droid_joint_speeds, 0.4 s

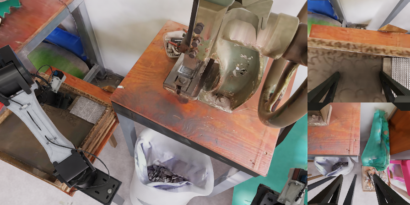R joints -37 38 25 -43 -23 -30, 190 -283 90, 64 0 -77, 0 -100 0, 70. L joints 65 135 65 -2 25 54, 238 563 -123, 49 7 -87, 12 -99 -1, 91. Camera -19 -27 726, 43 22 -87, 45 -89 0

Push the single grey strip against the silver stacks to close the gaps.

[0.00, 0.00, 0.00, 0.00, 0.00, 0.00, 0.24, 0.00, 0.00, 0.00, -0.01, 0.00, 0.00, 0.00]
